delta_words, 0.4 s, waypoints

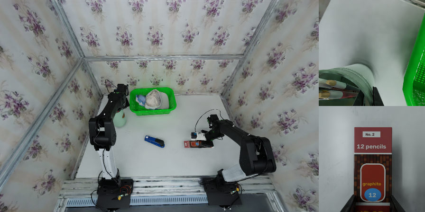R 273 831 362, -42 91 -4, 0 5 100, 41. L -278 746 610, -26 87 42, 88 4 46, 11. Camera 888, 1 77 64, 100 -1 0

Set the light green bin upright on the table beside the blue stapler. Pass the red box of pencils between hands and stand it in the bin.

R up 15 away 5 tipaway 2 ccw 1 close 7 L up 29 away 10 tipaway 5 ccw 1 tipleft 1 close 5
